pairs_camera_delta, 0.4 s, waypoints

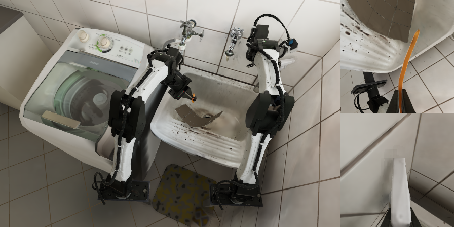R 462 -209 814, 80 9 59, 22 88 -42, 18. L 91 -70 824, 65 50 57, 67 -74 -11, 4. Camera 1140, -1 -48 -88

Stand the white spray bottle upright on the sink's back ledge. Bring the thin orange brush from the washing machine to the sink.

R: position x=+7 y=+10 z=-1 rotation rx=-3.1 ry=+3.0 rz=+0.5 grip=-18 | L: position x=+28 y=-4 z=-10 rotation rx=-6.8 ry=+4.3 rz=-8.2 grip=-4
